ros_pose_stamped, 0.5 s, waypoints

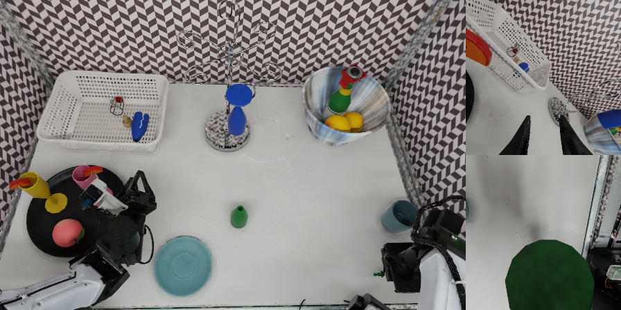R 107 -395 69, -1 -5 -100, -100 0 1, 7. L 314 207 151, 99 6 -11, 12 -67 73, 35. Camera -12 4 851, 49 -4 -87, -2 -100 3
right_pose: {position: {x: 0.1066, y: -0.3947, z: 0.0685}, orientation: {x: 0.707, y: -0.707, z: 0.017, w: 0.021}}
right_gripper: {position: 0.0073}
left_pose: {position: {x: 0.3137, y: 0.2071, z: 0.1514}, orientation: {x: 0.672, y: 0.321, z: 0.620, w: 0.250}}
left_gripper: {position: 0.0351}

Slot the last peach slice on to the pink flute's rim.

right_pose: {position: {x: 0.1064, y: -0.3946, z: 0.0684}, orientation: {x: 0.707, y: -0.707, z: 0.018, w: 0.021}}
right_gripper: {position: 0.0000}
left_pose: {position: {x: 0.3198, y: 0.1613, z: 0.1480}, orientation: {x: 0.736, y: -0.018, z: 0.650, w: 0.186}}
left_gripper: {position: 0.0359}
